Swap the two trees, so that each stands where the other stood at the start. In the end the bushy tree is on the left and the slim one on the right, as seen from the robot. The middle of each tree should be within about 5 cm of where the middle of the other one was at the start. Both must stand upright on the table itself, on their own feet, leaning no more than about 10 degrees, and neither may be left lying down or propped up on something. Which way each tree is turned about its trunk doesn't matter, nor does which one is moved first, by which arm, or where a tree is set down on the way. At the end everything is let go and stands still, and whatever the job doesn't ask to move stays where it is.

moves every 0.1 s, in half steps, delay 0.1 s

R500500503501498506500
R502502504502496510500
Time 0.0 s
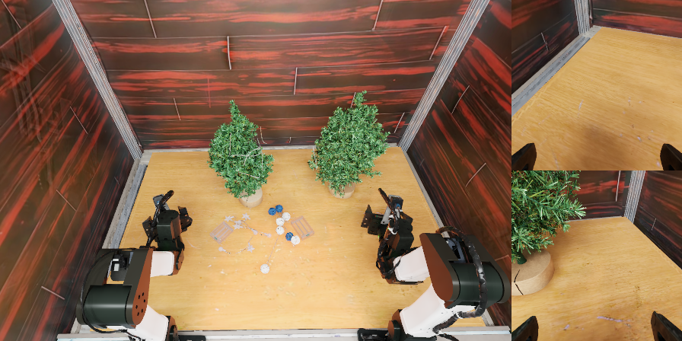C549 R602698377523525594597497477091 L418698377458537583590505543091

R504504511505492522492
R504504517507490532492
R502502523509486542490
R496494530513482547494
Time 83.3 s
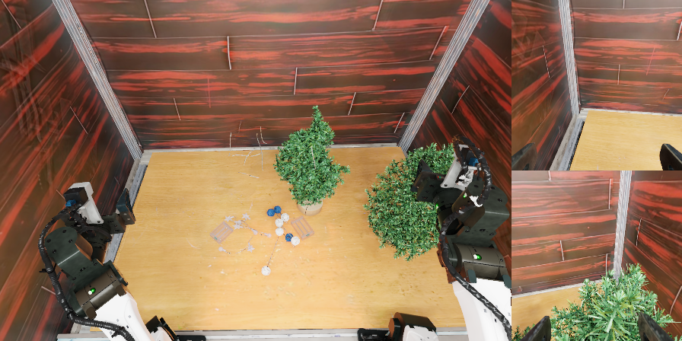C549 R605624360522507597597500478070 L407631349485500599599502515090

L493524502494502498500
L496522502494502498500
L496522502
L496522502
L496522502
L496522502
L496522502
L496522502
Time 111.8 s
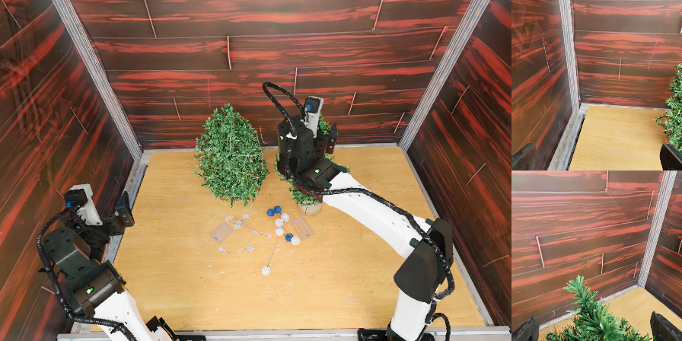C549 R540618397546505589589497454090 L407634349486503599599502514090

R504484495
R504482495
R504482495
R504482495
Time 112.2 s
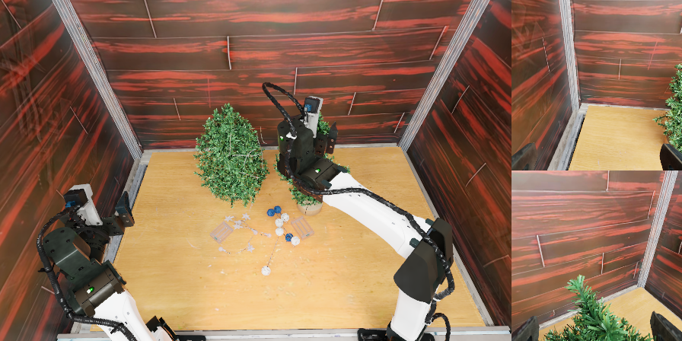C549 R540619397545505589589496455090 L407634349486503599599502514090

R504482495
R504480495
R504482495
R504484495502500501460
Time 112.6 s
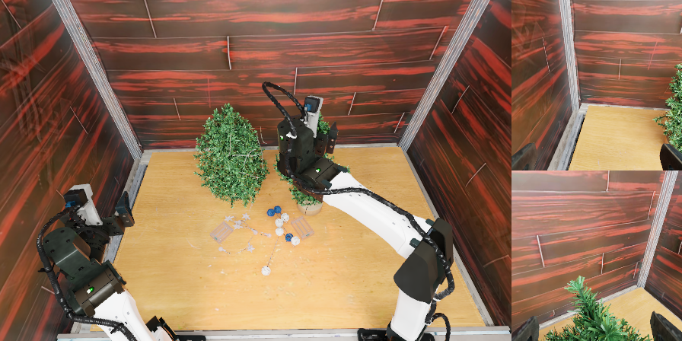C549 R540618397545505589589496455090 L407634349486503599599502514090

R504486495502500501460
R504486495502500501460
R504486495503500503460
R504486495503500503460
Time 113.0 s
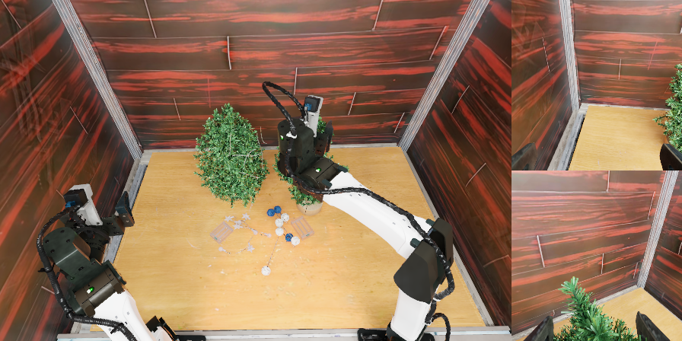C549 R540618397545505589589496455066 L407634349486503599599502514090

R504486495503500503460
R504486495
R504486495
R504486495
R504486495
R504486495
R504486495
R504488495
R504488495
R504488495
R504488495
R504488495
R504488495
R504488495
R504470495505502507490
R504452495509502511490
R507434498511500512490
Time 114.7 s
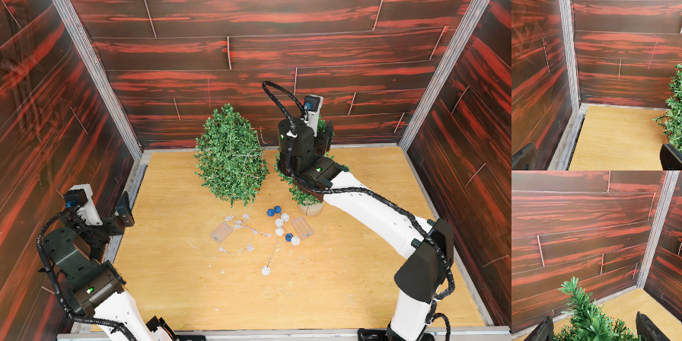C549 R540615396545505589589496455066 L407634349486503599599502514090

R507434504509498511490
R513456513505494504490
R516478524500492500490
R525502536497486495490
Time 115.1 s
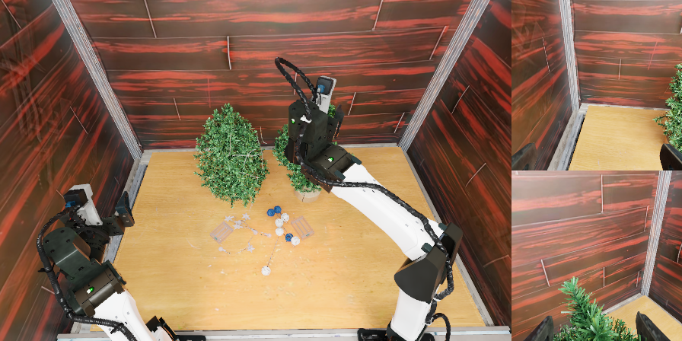C549 R544603396544502590589504456066 L407634349486503599599502514090

R531506541497480495490
R542502543501474498490
R549500544503470500490
R551500551506464499490
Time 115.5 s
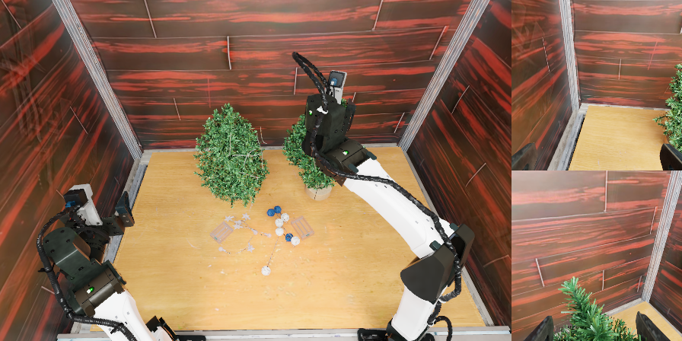C549 R555605403536504593593498464066 L407634349486503599599502514090

R548496555509460502490
R524496543509466502490
R518492544510464503490
R521490546510460503490
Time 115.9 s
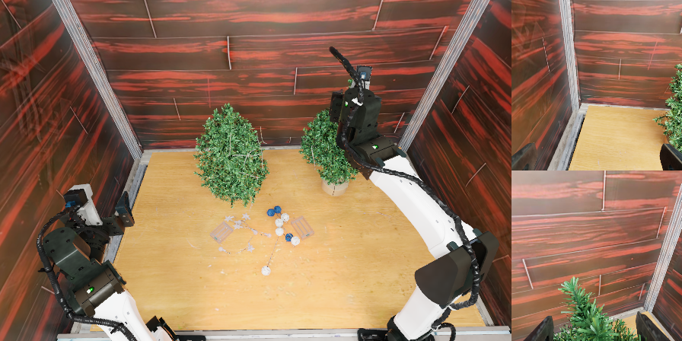C549 R565606410524505597597497476066 L407634349486503599599502514090

R512488539512466505490
R528486539513468503490
R526484540513466503490
R525486542513462503490
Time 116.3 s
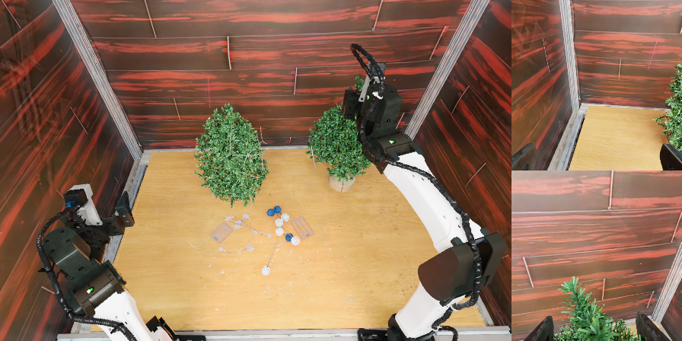C549 R572607415513506599599497487066 L407634349486503599599502514090

R529486543513466503490
R516490540514470502490
R504494539514472502490
R492500538514476502490
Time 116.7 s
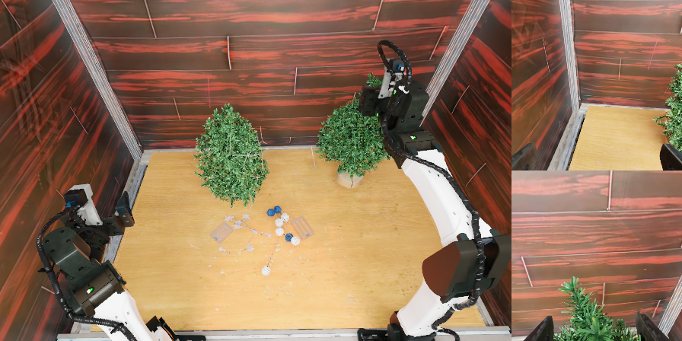C549 R582607418504506600600498496066 L407634349486503599599502514090

R486508535512480502490
R486516530512486502490
R488524527509490502490
R492532525509494502490
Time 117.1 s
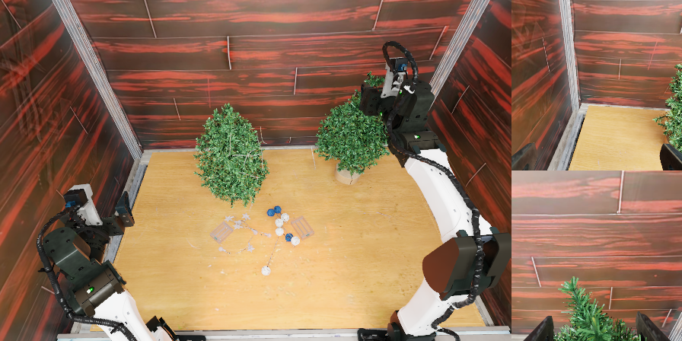C549 R580609420496504600600498504066 L407634349486503599599502514090

R495530522509496502490
R495524519510498503490
R497518516510498503490
R497504513513498503490
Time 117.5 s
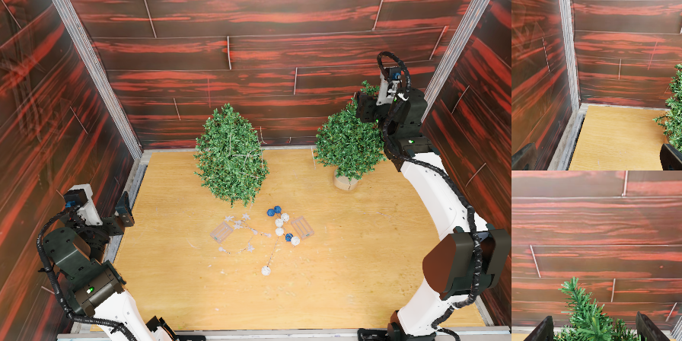C549 R580616421495508600600498505066 L407634349486503599599502514090

R497500510513498503490
R497498510513498503490
R495500509512498502490
R496500507510498503490
